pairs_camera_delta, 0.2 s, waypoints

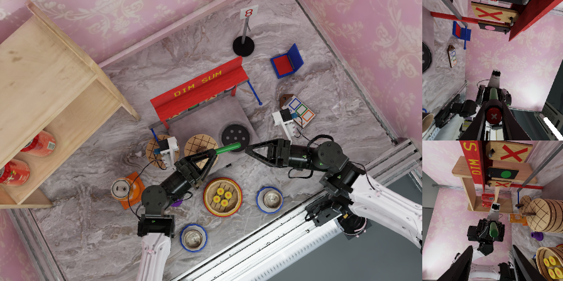R 101 25 905, -99 -13 5, 3 10 99, 57. L 0 38 908, 75 -64 14, -8 -31 -95, 21. Camera 1144, 0 -18 -98

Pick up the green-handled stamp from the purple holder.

R: position x=-25 y=-10 z=-9 rotation rx=+0.1 ry=-1.8 rz=+1.4 grip=-1 | L: position x=+0 y=-1 z=-7 rotation rx=+2.0 ry=-0.3 rz=+0.6 grip=-12
